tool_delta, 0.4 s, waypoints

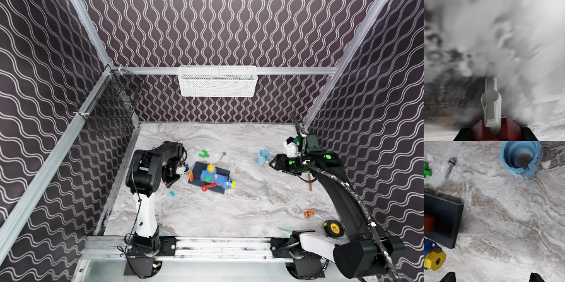R 280 670 385, -32 85 42, 92 38 -7, 54. L -244 874 401, -33 90 -27, 64 0 -77, 37. Camera 890, 0 79 62, 100 0 0

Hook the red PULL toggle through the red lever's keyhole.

R500500500500500500502 L454516443498510505463
